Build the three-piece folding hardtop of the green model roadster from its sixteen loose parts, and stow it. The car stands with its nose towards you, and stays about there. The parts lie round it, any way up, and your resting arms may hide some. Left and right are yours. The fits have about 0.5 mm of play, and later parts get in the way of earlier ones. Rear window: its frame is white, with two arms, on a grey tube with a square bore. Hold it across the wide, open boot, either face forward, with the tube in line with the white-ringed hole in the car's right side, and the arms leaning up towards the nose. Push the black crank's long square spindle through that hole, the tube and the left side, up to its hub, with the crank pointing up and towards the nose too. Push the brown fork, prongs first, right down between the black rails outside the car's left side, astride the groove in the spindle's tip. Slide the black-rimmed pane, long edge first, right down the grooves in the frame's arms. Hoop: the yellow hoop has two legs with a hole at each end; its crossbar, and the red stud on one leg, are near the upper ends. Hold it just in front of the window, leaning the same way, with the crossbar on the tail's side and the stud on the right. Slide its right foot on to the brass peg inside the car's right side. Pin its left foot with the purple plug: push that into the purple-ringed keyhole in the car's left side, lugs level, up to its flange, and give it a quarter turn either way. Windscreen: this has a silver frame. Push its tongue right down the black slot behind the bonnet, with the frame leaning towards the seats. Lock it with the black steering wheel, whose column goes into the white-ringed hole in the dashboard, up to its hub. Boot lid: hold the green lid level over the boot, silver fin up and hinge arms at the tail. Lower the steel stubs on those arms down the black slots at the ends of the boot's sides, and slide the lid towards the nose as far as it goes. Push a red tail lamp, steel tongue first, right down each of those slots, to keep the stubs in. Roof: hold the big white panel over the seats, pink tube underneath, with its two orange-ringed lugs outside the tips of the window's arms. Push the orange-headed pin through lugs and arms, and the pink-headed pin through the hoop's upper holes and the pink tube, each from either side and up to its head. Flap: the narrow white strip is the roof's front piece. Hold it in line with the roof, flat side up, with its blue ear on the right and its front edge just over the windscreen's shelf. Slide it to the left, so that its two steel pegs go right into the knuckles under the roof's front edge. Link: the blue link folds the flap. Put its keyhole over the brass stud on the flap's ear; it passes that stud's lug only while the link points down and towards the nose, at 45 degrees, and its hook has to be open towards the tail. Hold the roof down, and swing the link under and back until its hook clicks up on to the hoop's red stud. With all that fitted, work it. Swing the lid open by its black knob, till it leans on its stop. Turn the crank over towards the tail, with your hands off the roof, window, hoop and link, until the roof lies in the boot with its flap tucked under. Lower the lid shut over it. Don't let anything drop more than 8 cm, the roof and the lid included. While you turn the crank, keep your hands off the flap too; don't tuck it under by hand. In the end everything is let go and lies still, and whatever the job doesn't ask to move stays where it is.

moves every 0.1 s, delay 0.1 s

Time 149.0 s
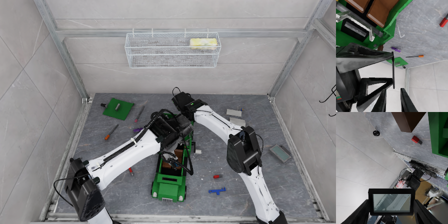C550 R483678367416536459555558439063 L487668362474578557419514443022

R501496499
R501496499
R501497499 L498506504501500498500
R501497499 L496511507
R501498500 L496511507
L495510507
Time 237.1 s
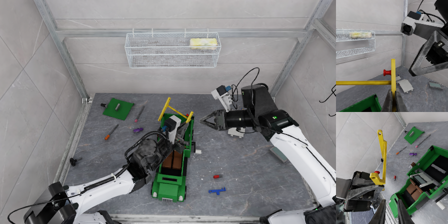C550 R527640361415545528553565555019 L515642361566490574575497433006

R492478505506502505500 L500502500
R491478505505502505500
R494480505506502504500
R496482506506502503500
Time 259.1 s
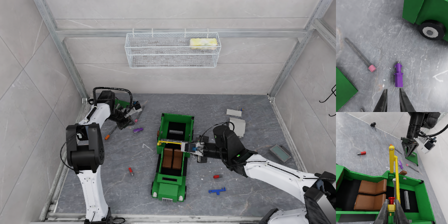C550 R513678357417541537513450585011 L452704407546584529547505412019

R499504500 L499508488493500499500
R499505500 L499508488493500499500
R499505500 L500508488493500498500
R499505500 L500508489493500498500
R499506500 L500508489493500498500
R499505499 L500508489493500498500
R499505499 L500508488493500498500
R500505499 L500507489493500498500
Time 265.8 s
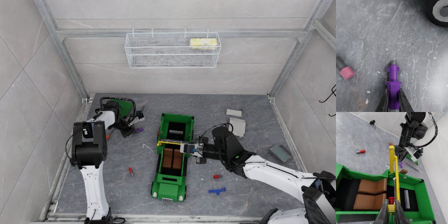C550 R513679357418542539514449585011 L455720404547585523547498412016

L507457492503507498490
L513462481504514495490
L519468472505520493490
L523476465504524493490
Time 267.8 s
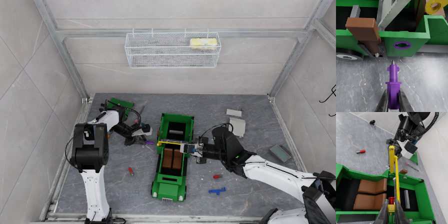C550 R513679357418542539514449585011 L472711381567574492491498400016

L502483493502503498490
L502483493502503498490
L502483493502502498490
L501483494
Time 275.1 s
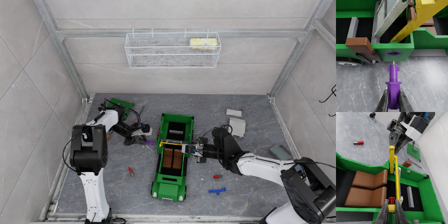C550 R515689363417541537513449585011 L472707379568572492488500401016

R504498500
R504498500
R504498500
R504498500
R503499500
R502499500
hold
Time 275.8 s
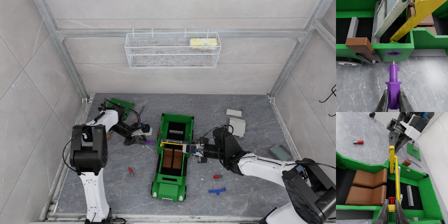C550 R516689362417542538513449585011 L472707379568572492488500401016

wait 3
R500500499
R502502500499502499490
R504504501499503499490
R506506502498504498490
R506507502498504497490
R507509503497504497490
R508510503497505496490
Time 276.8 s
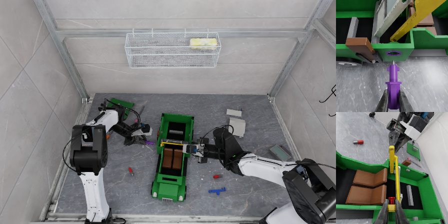C550 R516689362417542538513449585011 L472707379568572492488500401016

R508510503497505496490
R508510503497505496490
R506508502497504497490
R504506501498503498490
R503504501498502499490
R501502500499501499490
R499500499499500500490
R498498499500500501490
R498498499
R498498499
R498498499
R498498499
R498498499
R499498500
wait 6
L503500500
L506500499
L507499499
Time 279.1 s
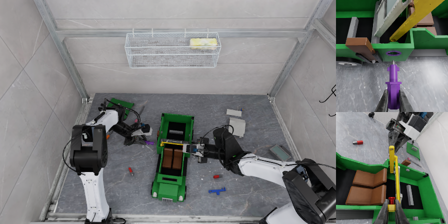C550 R516689362417541538514450585011 L472707379568572492488500401016

L509499499500501500490
L510498501
L508498502
L506498503
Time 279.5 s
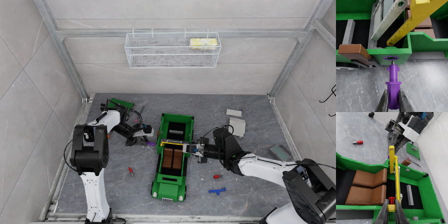C550 R516689362417541538514450585011 L475707378568572490486499401016

L503498503
L502498503
L502498503
L502498503
L502498503
L502498503
L502498503
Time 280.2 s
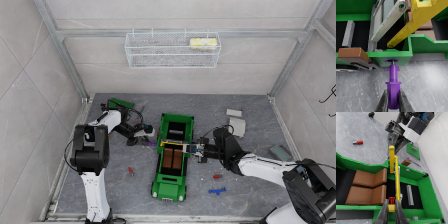C550 R516689362417541538514450585011 L475707378568572490486499401016

L502498502
L501498502
L501498501
L500498501
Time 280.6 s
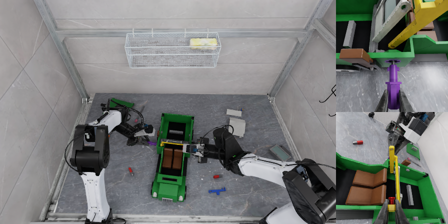C550 R516689362417541538514450585011 L476707378568572491487499401016

L500498501
L500498501
L500498500
L500498500
L500498501
L500498500
L500498500
L500498500
L500498500
L500498500
L500498500
L500498500
L500498500
L502497500
L504497501
L504497501
L503497501
L501497501
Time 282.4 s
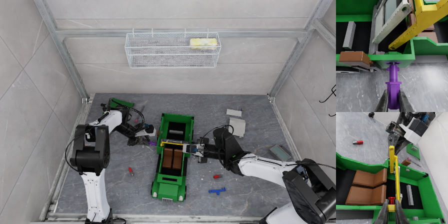C550 R516689362417541538514450585011 L477707378568572490487499401016

L500497501
L500497501
L500497501
L500497501
L500498501
hold
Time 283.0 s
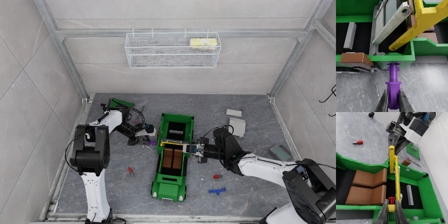C550 R516689362417541538514450585011 L477706378568572491487500401016

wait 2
L501500500
L503500500
L504500500
L505500499
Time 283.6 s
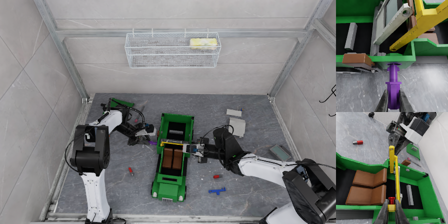C550 R516689362417541538514450585011 L477706379568572491487500401016

L504500499
L502500499
hold
hold
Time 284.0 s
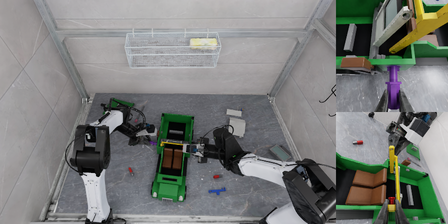C550 R516689362417541538514450585011 L478706378568572491487500401016

hold
L504499500500500499490
L507499499
L510499498500500497490
L510498498
L509498499
L509497498500501498490
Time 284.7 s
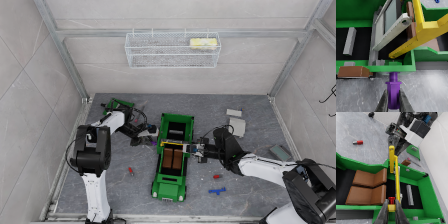C550 R516689362417541538514450585011 L480706378569571491487500401016

L510496498
L510496498500501497490
L511496498
L511496497
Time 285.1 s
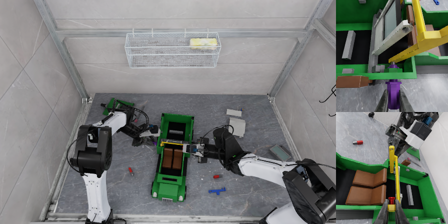C550 R516689362417541538514450585011 L482706378570571491486500401016

L512496497
L514494497500502496490
L514493496499502495490
L517492495499503494490
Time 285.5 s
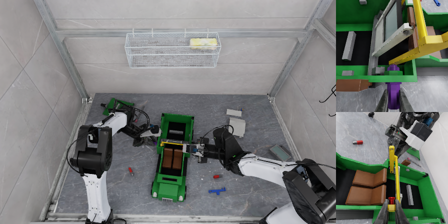C550 R516689362418541538514449585011 L483706377570571491487500401016

L517492495499503494490
L517492495499503494490
L517492495499503494490
L514493496500502495490
L512494497500502496490
L509496498500502497490
L509496498500502498490
L506497499
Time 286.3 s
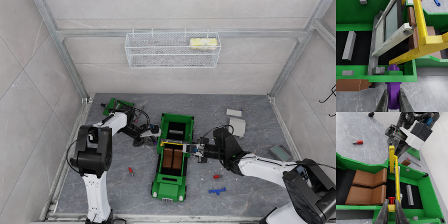C550 R516689362418542538514449585011 L483706377570571491488500401016

L504498500500501500490
L501500500
L501500501500500501490
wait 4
L501500501500501501514
L501500501501501501513
L501500501501501501511
L498500502
L496500503
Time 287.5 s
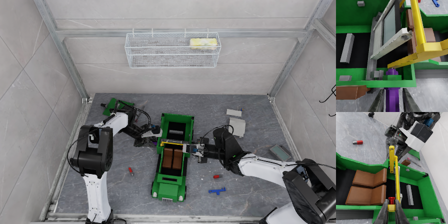C550 R516689362418542538514449585011 L484706377570571490487500401028

L496500503
L496500503
L496500503
L495500503500499494500
L494500504499499488500
L495500503498499482500
L495503502496500479500
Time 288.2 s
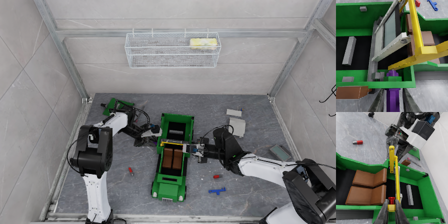C550 R516689362418542538514449585011 L484704378575566492487502401028

L497507500495501477500
L499510497494502476500
L499506498495501475500
L499501499496501474500
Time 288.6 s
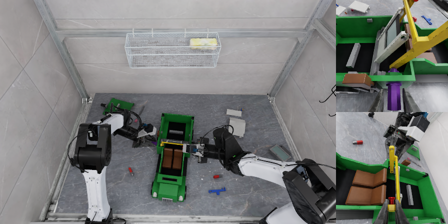C550 R516689362418542538514449585011 L484706377587549488487500401028

L498500501497500481500
L498501500498500487500
L497501499498499493500
L497503500498499496500
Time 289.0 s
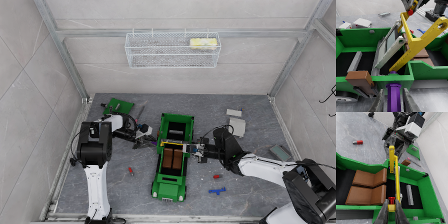C550 R516689362418542538514449585011 L484704377592536487486501401028

L496506500497499497500
L496507500497499498500
L495507500497499498500
L495507500497499498500
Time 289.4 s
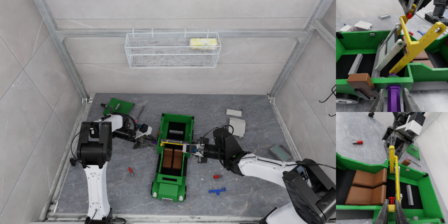C550 R516689362418542538514449585011 L485704377593535487486502401028

L495507500497499498500
L495508501497499498500
L495508501497499498500
L495508501496499499500
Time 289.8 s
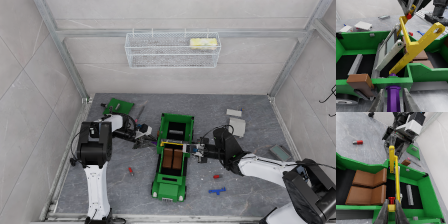C550 R516689362418542538514449585011 L485704377593535487485502401028

L495508500496499499500
L495509500496499499500
L495510500496499499500
L495510500496499499500
